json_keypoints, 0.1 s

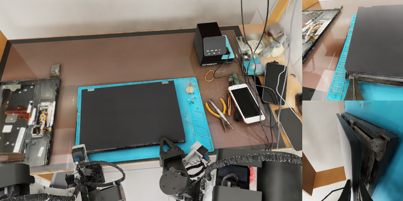R 222 -36 40, 93 26 -26, -27 -2 -96, 12. L 186 217 15, 88 23 -42, 22 -97 -7, 0. Camera -3 13 718, 49 -2 -87, -4 -100 0
{"right": {"points": [110.7, -66.4, 71.9, 226.5, -35.2, 55.6, 217.9, -35.9, 24.6]}, "left": {"points": [80.4, 189.8, 66.1, 187.8, 207.7, 14.7, 183.4, 227.1, 16.2]}}

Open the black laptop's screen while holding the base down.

{"right": {"points": [107.3, -69.6, 72.6, 221.6, -38.3, 50.0, 214.4, -40.2, 25.4]}, "left": {"points": [65.2, 180.2, 68.9, 176.5, 194.5, 25.0, 172.2, 214.2, 25.2]}}
